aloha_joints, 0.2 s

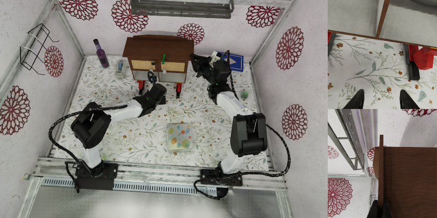R joints 10 101 68 30 -27 89, 504 -132 291, 80 60 -2, 0 -3 -100, 6. L joints -41 108 67 -3 -21 -38, 405 22 99, 75 -18 -64, -3 -97 24, 46. Camera -122 -21 935, 46 1 -89, 5 -100 1
[-0.720, 1.886, 1.172, -0.053, -0.371, -0.658, 0.49, 0.172, 1.758, 1.178, 0.522, -0.464, 1.550, 0.06]

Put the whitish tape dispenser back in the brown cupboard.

[-0.720, 1.886, 1.172, -0.053, -0.371, -0.658, 0.49, 0.155, 1.763, 1.164, 0.566, -0.481, 1.579, 0.00]
